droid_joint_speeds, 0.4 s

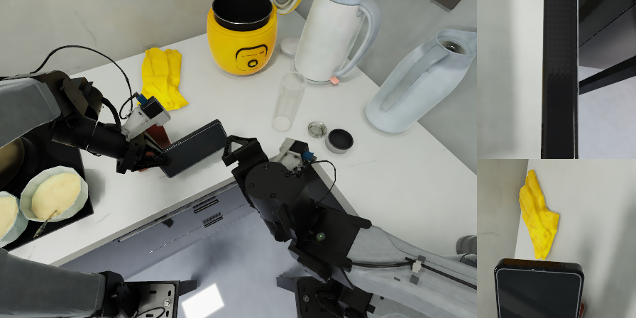R joints 52 66 25 15 25 90, 267 -10 146, 84 37 -39, -27 -34 -90, 92. L joints 10 98 67 -69 46 70, 278 153 117, -1 -73 -68, -83 -38 41, 13. Camera 53 0 549, 46 -2 -89, -2 -100 1

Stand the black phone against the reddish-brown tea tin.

[0.01, 0.00, 0.00, 0.00, 0.01, 0.00, 0.00, 0.34, 0.06, 0.05, -0.20, -0.19, 0.42, 1.00]
